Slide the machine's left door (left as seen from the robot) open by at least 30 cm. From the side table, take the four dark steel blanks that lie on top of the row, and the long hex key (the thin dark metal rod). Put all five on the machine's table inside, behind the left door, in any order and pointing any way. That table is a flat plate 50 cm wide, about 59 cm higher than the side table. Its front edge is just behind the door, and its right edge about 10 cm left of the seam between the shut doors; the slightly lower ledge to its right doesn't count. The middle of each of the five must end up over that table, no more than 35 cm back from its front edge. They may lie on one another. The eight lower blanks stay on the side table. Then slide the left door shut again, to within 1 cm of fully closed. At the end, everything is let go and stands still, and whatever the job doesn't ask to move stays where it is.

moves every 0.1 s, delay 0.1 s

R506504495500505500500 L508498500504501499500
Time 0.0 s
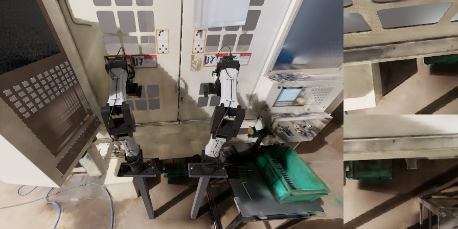C538 R564601424498586550600501503092 L446603425500587549600501498092

R512507490499509500500 L517495499508503498500
R521510482500516500500 L529491497514505497493
R530508476502521500500 L539486494519506495493
R524502480503518499500 L530488493514504495500
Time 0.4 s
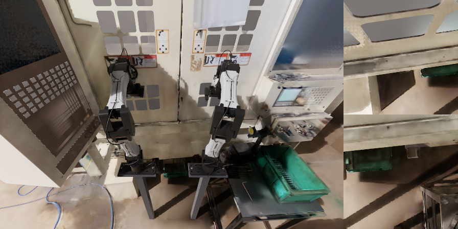C538 R566606422499589546600502497092 L450603426502583555600501495089

R524503481503519498500 L530490492513504495495
R527507480502521499500 L534492496515504494495
R525506482502518499500 L529495495512503495500
R526506481502519498500 L527492493513502495495
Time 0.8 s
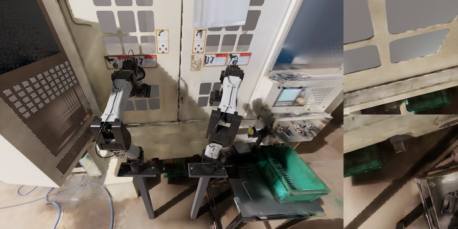C538 R575610414510589544597502474092 L464598425512569571599498484081

R528507479502521498500 L530490496516502495495
R523505481502518498500 L524494496512502496500
R524506480502519498500 L523494494513501496495
R527509478502521498500 L528492497516501496495
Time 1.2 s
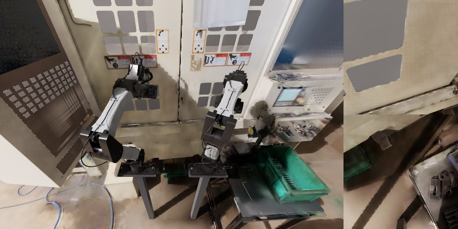C538 R583615408518590540590502456092 L475595425521555581597497477076

R522507481502518498500 L522495496512501497500
R522509480501519498500 L520494496512500497495
R525510478501521497500 L525491498516501496495
R520508481501518497500 L520494497512500497500
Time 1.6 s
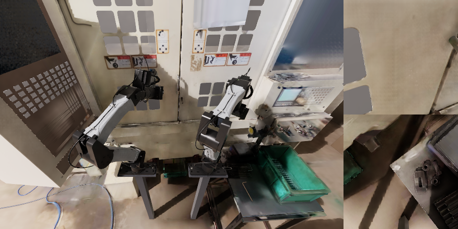C538 R590619401525590535580502439092 L486591424529539587595498470069

R521509479501519497493 L516497497511499498500
R523512476502522497493 L519494498513500497500
R518508481502518497500 L514496498510500498500
R518510479501519498494 L510498498508499500494
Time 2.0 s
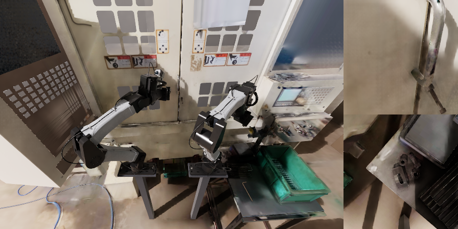C538 R596625394531591528566501425086 L495589423535524590593498465068

R521513477501522497494 L511496498510500500494
R517510480501518497500 L509497498508500500500
R516512478501519497494 L506500498506500502500
R518514475501522497494 L506498498506500501500
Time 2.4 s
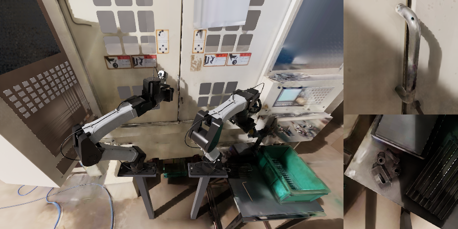C538 R601631388535591521551501414079 L500587423537516592593499463062

R519520470501527497489 L507498498506501501500
R519523469500528497492 L506500498504500501500
R518522469500528497489 L503502499502500502500
R517518471500526497493 L501502500
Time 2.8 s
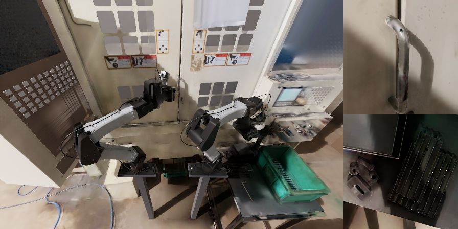C538 R606640380539591511528500404065 L502586422538510592592500462062

R513511478500520497500 L500503500
R512509481500517497495 L500503500
R511509484500515497495 L500503500
R510510484500514498500 L500503500
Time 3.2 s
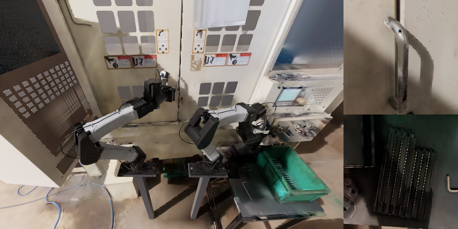C538 R610645373541591503508500400057 L503586422538510592592501462062

R508507488499511498500 L500503500
R508504490499509498500
R508503491499508497500
R508504490499508497500
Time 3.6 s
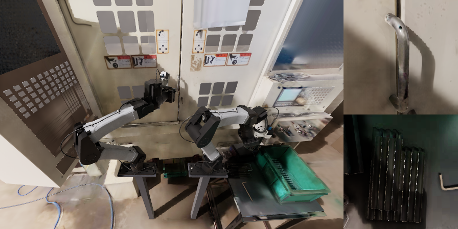C538 R611648371541591499499500400056 L503587423538511592593502462062

R507504490499508498500
R506502492499507498500
R506501492499506498495
R507502492500507497495
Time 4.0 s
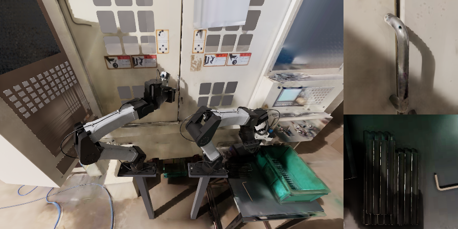C538 R612650369541591497494500400054 L503587422537511592593502462062

R506501493499506497500
R505500494499504498500
R504498496499503498500
R504498496499503498500
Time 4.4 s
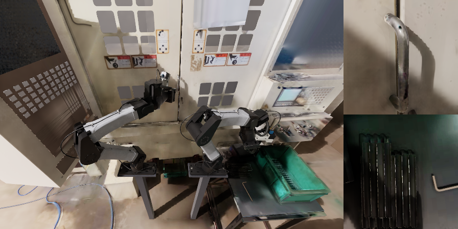C538 R613651368541591496491500400051 L503587422537511592593502462062

R504498497499502498500
R504498497499502498500
R504497497499502498500
R504497497499502497500
R504497497499502497500
R504497497499502498500
R504497497499502498500
R504497497499502497500
R504497497500502497500
R504497497499502497500
R504497497499502497500
R505497497500502497500
R505497497500502497500
R504497497500502497500
R504497498
R504497497499502498500
R504496498500502498500
R504496498500502497500
R504496498500502497500
R504496498500502497500
R504496498500502497500
R504503495498506496500 L505503510500496500500
R504509492497510495500 L510507520500492500500
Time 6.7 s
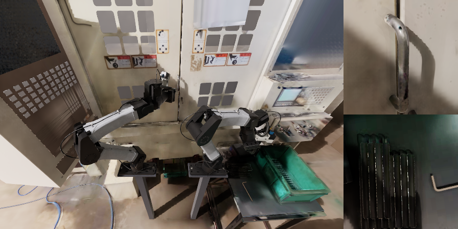C538 R613651367541591495489500401051 L503586422537509592593502462062

R502517488495514495500 L514514531500488501495
R501521487495517494500 L516522538498485502495
R501519488495516494500 L512520534497486502500
R501523485494519494500 L511517533498485501500
